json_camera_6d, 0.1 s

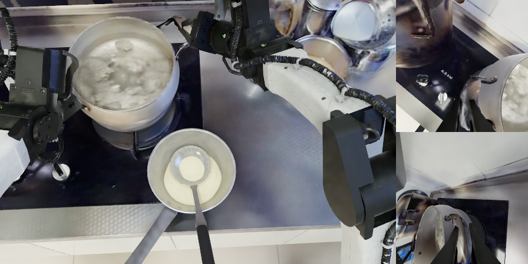R -22 -207 770, -67 -33 66, 69 5 73, 17. L -275 -51 704, -32 -19 93, 76 -64 12, 13. Camera 820, 0 -38 -92
{"right": {"position": [-0.022, -0.207, 0.770], "rotation": [0.273, -0.941, -0.198, 0.686, 0.046, 0.726], "gripper": 0.017}, "left": {"position": [-0.275, -0.051, 0.704], "rotation": [-0.573, -0.741, -0.350, 0.756, -0.642, 0.124], "gripper": 0.013}}

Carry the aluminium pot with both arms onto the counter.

{"right": {"position": [-0.023, -0.211, 0.767], "rotation": [0.268, -0.937, -0.223, 0.681, 0.021, 0.732], "gripper": 0.000}, "left": {"position": [-0.275, -0.053, 0.706], "rotation": [-0.587, -0.727, -0.356, 0.746, -0.657, 0.111], "gripper": 0.000}}
